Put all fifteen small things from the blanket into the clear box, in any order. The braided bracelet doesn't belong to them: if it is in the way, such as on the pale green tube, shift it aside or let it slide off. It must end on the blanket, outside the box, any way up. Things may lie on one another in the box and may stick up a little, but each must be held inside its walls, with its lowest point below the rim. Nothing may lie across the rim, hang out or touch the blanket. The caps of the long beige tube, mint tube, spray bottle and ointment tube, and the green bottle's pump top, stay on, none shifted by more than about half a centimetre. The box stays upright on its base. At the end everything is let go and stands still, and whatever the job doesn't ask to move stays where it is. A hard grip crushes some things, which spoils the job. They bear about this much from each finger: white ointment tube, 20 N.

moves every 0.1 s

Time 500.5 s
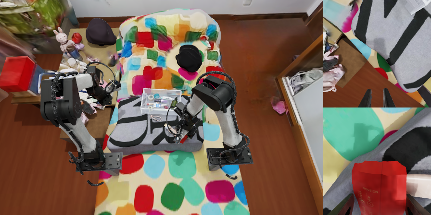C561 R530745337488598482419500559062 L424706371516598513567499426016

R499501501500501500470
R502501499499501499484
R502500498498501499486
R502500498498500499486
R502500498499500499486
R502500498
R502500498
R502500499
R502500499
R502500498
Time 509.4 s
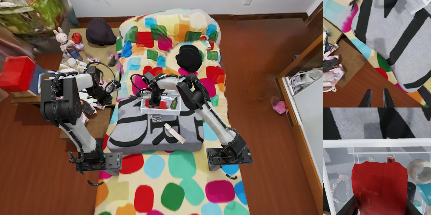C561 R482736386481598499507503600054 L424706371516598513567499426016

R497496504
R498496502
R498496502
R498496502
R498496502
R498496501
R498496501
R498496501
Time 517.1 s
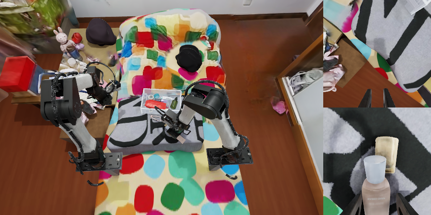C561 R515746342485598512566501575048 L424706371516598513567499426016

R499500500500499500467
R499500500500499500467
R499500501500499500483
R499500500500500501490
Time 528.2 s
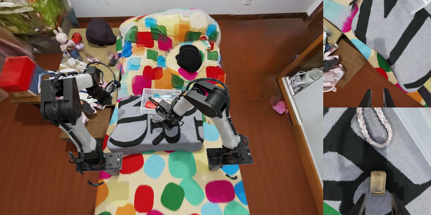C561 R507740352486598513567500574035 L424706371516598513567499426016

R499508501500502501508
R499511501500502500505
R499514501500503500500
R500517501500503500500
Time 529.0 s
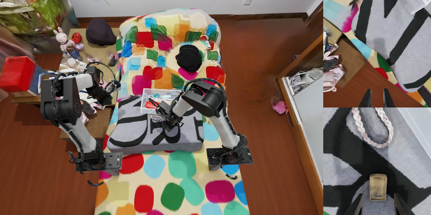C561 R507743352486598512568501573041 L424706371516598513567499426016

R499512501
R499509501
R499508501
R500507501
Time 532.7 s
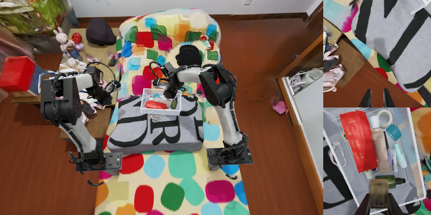C561 R506717390480597510534498594023 L424706371516598513567499426016

R507528514496483499490
R507530505495487499490
R505525501497491500490
R502518502498494501490
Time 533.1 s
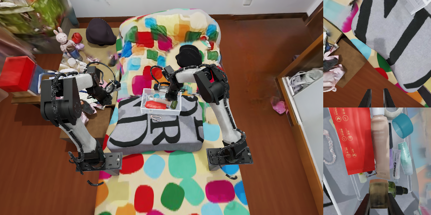C561 R508728391482598503524501597023 L424706371516598513567499426016

R500514504500496502490
R499512505500497503490
R499511505500498503490
R500509504500498503490
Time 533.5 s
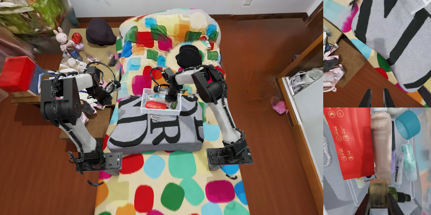C561 R507733391482598503522501598023 L424706371516598513567499426016

R500509502
R500508501
R500510499
R501510497
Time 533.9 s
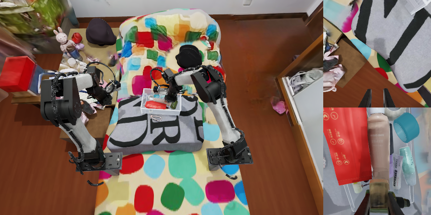C561 R507735392481598505522500598023 L424706371516598513567499426016

R501508496
R502505497
R503503497
R503503497
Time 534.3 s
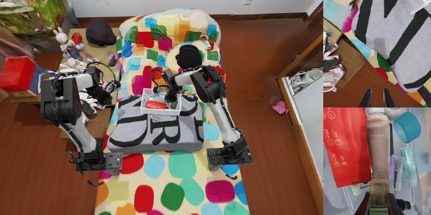C561 R506735392480598505522499598023 L424706371516598513567499426016

R503503496
R502503496
R503503496
R503503498
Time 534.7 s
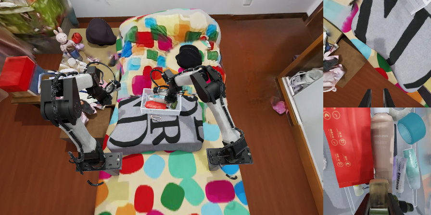C561 R506736391479598503521501598023 L424706371516598513567499426016

R503502499
R503501501
R502500501
hold
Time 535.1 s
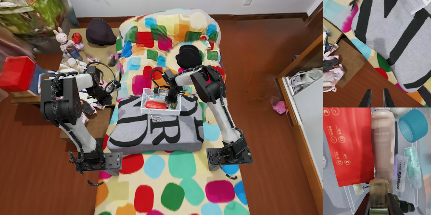C561 R507736391479598503521502598023 L424706371516598513567499426016

hold
hold
hold
R500499500500501499514
R500499500500501499509
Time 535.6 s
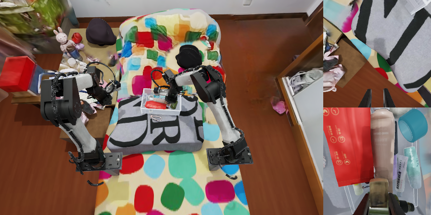C561 R507736391479598503521502598030 L424706371516598513567499426016

R499489501500501499505
R498479503
R501458503500502500500
R504437503501504500500
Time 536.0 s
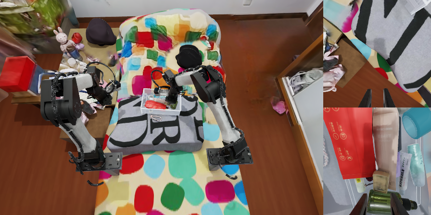C561 R508736389481598500521504598032 L424706371516598513567499426016

R520426503502508501500
R534420504504512502500
R546435500504513502500
R550456494501513500500
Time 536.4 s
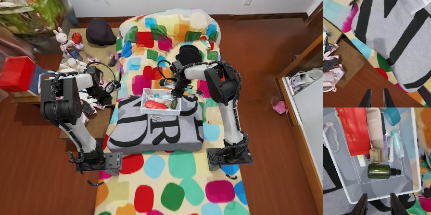C561 R518717390479598505530502596032 L424706371516598513567499426016

R547471491500511499500
R544477490500510499500
R543475492502509500500
R542473496504509501500
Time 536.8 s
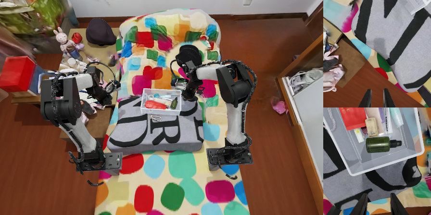C561 R533715385482598503540505592032 L424706371516598513567499426016

R542473498505508501500
R541476499505508502500
R541478499505507501500
R541480499506506501500
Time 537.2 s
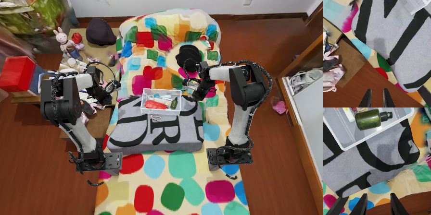C561 R548712382483598503550506586032 L424706371516598513567499426016

R540481499506506502500
R537481500506505502500
R525482503507503502500
R519483504507501501500
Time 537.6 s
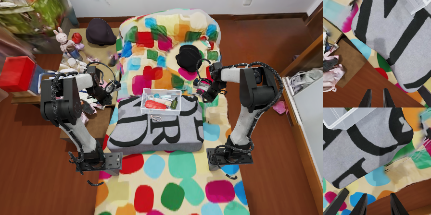C561 R561711380483598505557506582032 L424706371516598513567499426016

R516484503506501501500
R516485503506501501500
R516485503506502501500
R513485503506501501500
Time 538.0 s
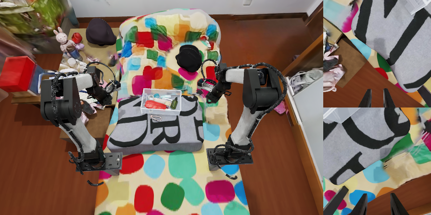C561 R566711379484599505559506581032 L424706371516598513567499426016

R509484504506500501500
R508484505506500501500
R508485505506500501500
R508485504506501501500
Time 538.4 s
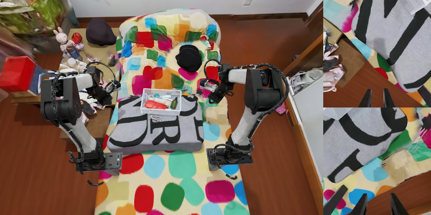C561 R569711378484598506560505580032 L424706371516598513567499426016

R508485504506501501500
R504485505506500501500
R501485506506499501500
R499486506506499501500
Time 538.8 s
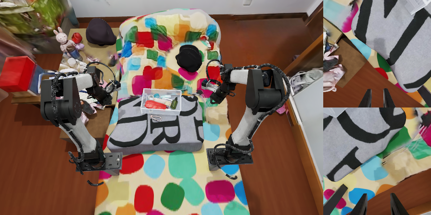C561 R571711378484598506561505579032 L424706371516598513567499426016

R499486506506499501500
R499486506506499501500
R499486506506499501500
R500487505505500501500
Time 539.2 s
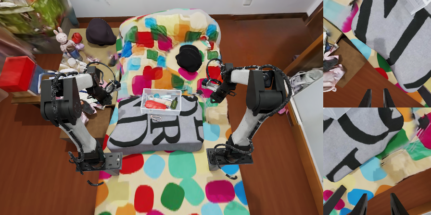C561 R571708379483598509560503580032 L424706371516598513567499426016

R500492503
R500498501
hold
hold
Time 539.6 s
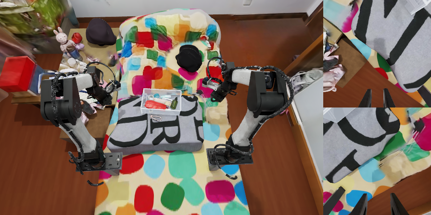C561 R571707380483598511560502580032 L424706371516598513567499426016

hold
hold
hold
hold
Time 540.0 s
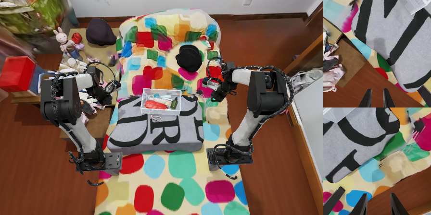C561 R571707380482598511560502580032 L424706371516598513567499426016

hold
hold
hold
hold
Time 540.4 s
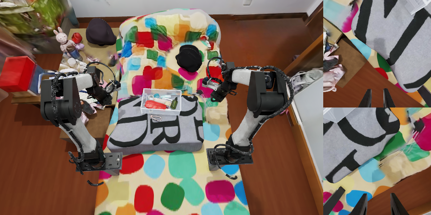C561 R571707380482598511560502580032 L424706371516598513567499426016

hold
hold
hold
hold
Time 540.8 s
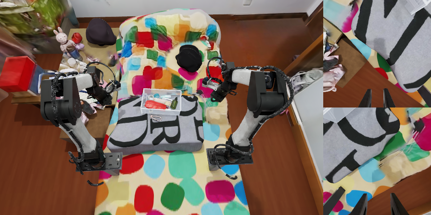C561 R571707380482598511560502580032 L424706371516598513567499426016

done
